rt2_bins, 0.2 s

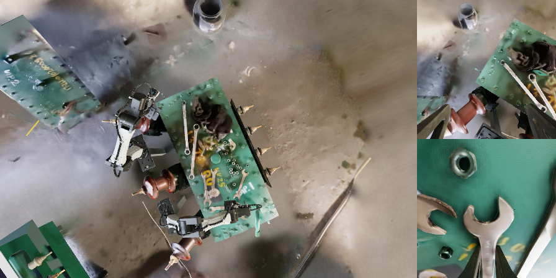R 352 -294 13, -1 0 -100, -30 -95 0, 18. L 212 386 326, 43 27 -86, 53 -85 -1, 94. Camera 423 35 2001, -1 4 -100, 92 -40 -3

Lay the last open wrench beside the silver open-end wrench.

0 128 128 132 128 128 128 170 128 128 128 128 128 128 0
